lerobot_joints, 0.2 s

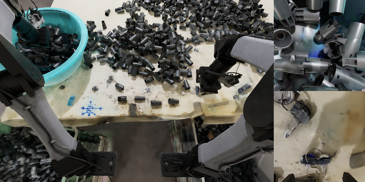R joints -17 108 72 -56 1 76, 310 -281 41, -5 1 -100, -100 5 5, 66. L joints 27 138 135 -66 1 21, 488 441 116, 30 15 -94, 11 -99 -12, 39. Camera 52 2 563, 42 1 -91, 1 -100 -1
{"right_j1.pos": -17.1, "right_j2.pos": 107.7, "right_j3.pos": 72.2, "right_j4.pos": -56.4, "right_j5.pos": 1.1, "right_j6.pos": 75.7, "right_grip.pos": 72, "left_j1.pos": 27.1, "left_j2.pos": 138.1, "left_j3.pos": 134.7, "left_j4.pos": -66.1, "left_j5.pos": 0.6, "left_j6.pos": 21.4, "left_grip.pos": 43}

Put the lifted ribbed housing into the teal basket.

{"right_j1.pos": -17.6, "right_j2.pos": 108.2, "right_j3.pos": 69.7, "right_j4.pos": -51.3, "right_j5.pos": 0.9, "right_j6.pos": 75.2, "right_grip.pos": 72, "left_j1.pos": 27.0, "left_j2.pos": 134.6, "left_j3.pos": 129.6, "left_j4.pos": -59.4, "left_j5.pos": 0.7, "left_j6.pos": 21.6, "left_grip.pos": 0}
